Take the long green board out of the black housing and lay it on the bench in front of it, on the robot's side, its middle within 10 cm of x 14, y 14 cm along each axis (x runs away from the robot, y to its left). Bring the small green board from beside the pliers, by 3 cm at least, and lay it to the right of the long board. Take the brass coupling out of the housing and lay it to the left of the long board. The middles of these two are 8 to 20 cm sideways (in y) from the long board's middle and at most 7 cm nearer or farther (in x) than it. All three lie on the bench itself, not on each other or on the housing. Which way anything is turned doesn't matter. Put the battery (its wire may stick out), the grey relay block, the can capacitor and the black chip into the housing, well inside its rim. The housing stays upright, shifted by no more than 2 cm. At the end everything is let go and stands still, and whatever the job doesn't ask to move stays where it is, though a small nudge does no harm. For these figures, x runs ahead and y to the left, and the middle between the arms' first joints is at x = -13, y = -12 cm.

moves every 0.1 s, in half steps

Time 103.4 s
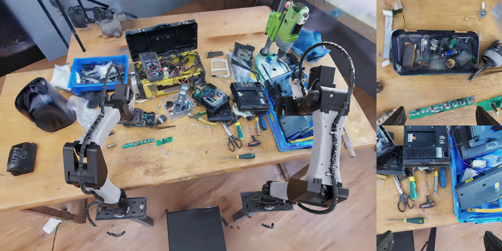C561 R590671363498589546600500504094 L435717378501594533600499499074

L497466488504492502500
L494468494506494502500
L492468497506496502500
L494466498508498503500
L494466498508498503500
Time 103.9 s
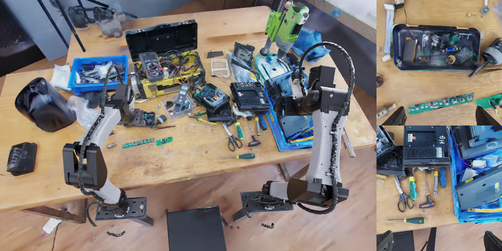C561 R590671363498589546600500504094 L435716377500594533600500502074

L496470500508498501500
L498478502
L500492502
hold
hold
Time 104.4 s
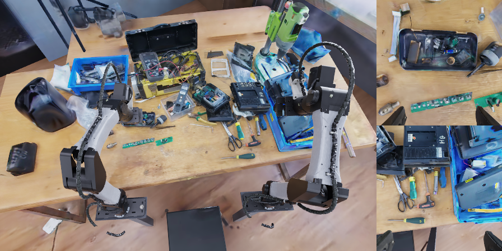C561 R590671363498589546600500504094 L434713377499593536600500502074

hold
hold
hold
hold
hold
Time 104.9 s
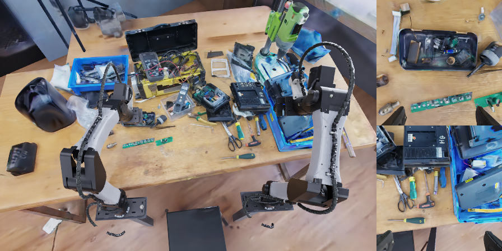C561 R590671363498589546600500504094 L434713377499593536600500502074

hold
hold
hold
hold
hold
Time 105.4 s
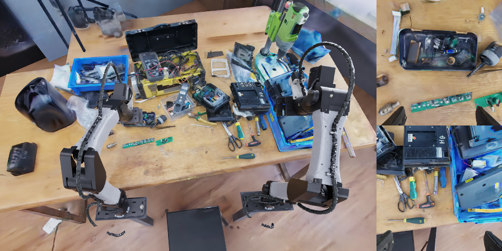C561 R590671363498589546600500504094 L434713377499593536600500502074

done
